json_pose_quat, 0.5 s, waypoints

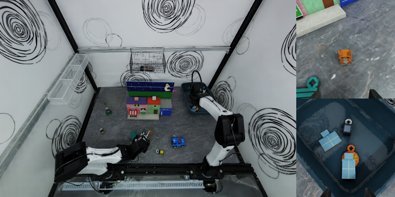R 445 -323 157, 51 -40 -76, -62 -78 0, 40. L 192 74 70, 71 -40 -58, -52 -85 -5, 54. Camera -128 55 890, 64 0 -77, -1 -100 0
{"right": {"position": [0.445, -0.323, 0.157], "rotation": [0.114, 0.886, -0.309, 0.326], "gripper": 0.040}, "left": {"position": [0.192, 0.074, 0.070], "rotation": [0.101, 0.853, -0.250, 0.447], "gripper": 0.054}}

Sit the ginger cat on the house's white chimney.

{"right": {"rotation": [0.115, 0.886, -0.309, 0.326]}, "left": {"position": [0.212, 0.062, 0.064], "rotation": [0.127, 0.838, -0.221, 0.483], "gripper": 0.055}}
